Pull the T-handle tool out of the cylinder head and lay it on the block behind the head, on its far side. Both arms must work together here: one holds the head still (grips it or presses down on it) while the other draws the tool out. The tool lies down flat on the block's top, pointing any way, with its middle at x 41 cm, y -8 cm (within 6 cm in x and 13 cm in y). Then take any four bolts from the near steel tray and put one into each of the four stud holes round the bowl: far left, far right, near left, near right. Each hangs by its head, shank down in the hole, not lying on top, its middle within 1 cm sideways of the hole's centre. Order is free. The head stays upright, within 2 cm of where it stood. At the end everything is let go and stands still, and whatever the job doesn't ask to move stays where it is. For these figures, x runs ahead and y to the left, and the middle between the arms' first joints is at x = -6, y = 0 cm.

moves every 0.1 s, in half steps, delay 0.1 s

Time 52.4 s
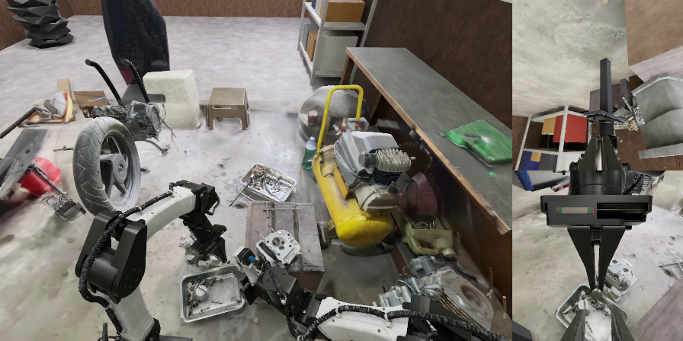C545 R485667319427533559563501578022 L476675326548579461563500578005

R480508515
R479500518
R475492519503496503500
R473494520503496503500
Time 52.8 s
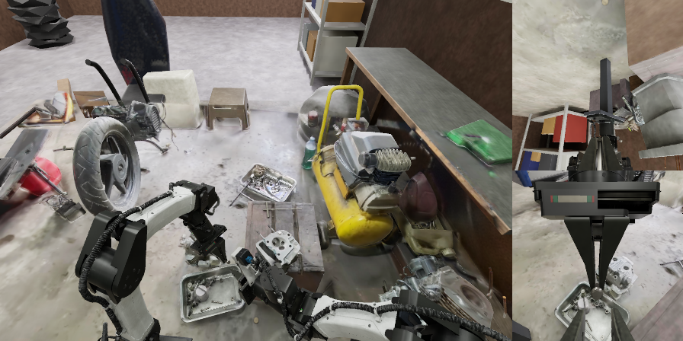C545 R483669320427535559563500578022 L476675326548579461563500578005

R474498522503496503500
R477500520503496503500
R481498519503496503500
R484494514503496503500
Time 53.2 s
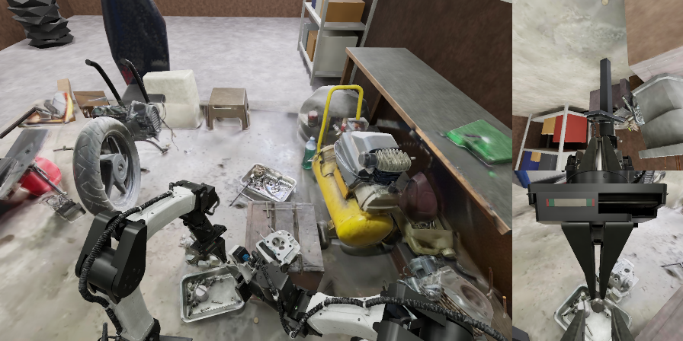C545 R481670322427534559563501577022 L476675326548579461563500578005

R485492511503496501500
R487494511
R487496511
R489498510
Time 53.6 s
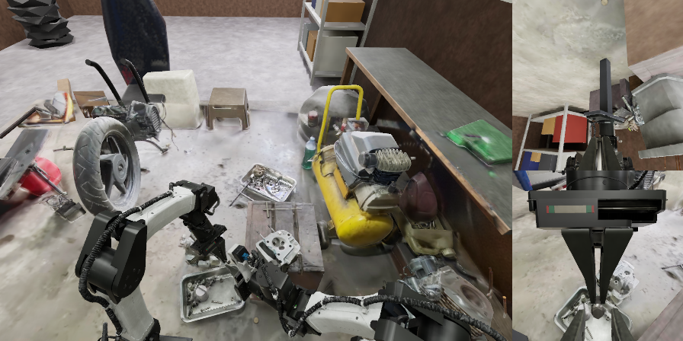C545 R481669322427533559563501578022 L476676326548579462563500578005

R492500507
R495502504
hold
hold
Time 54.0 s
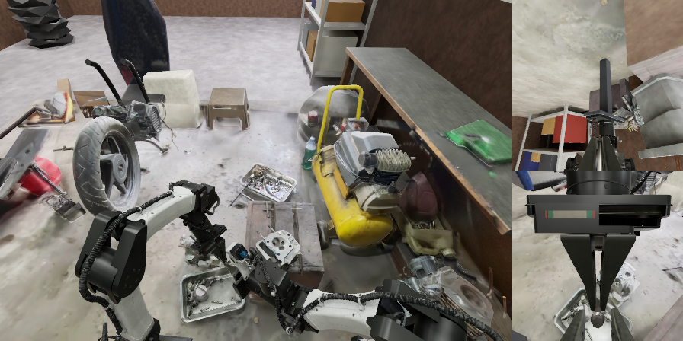C545 R479669323426533558562500579022 L476676326548579462563500578005

hold
R501496502
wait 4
R500498500501500502495
R500498500501500502495
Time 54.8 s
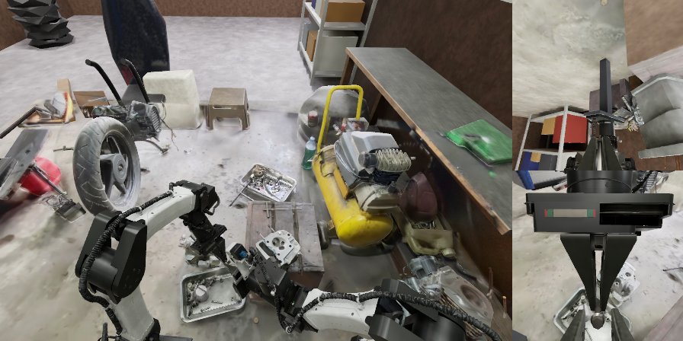C545 R479669324426533558562500579021 L476676326548579462563500578005

R500500500500500500491
R502502499500500500492
R501504497500500500493
R502504499500500500495
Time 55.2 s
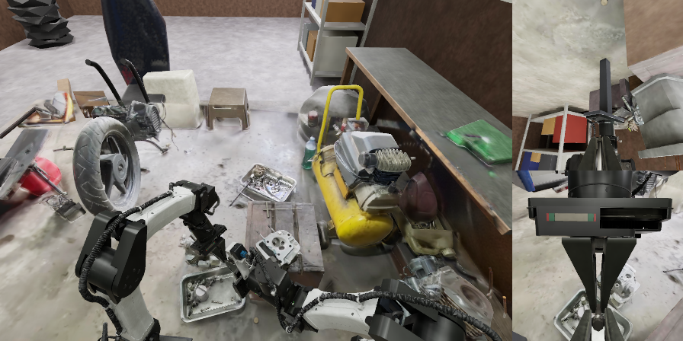C545 R479669324425532558562500579010 L476676326548579462563500578005

R502504499500500500495
R502502499500500500495
R502502499500500500506
hold
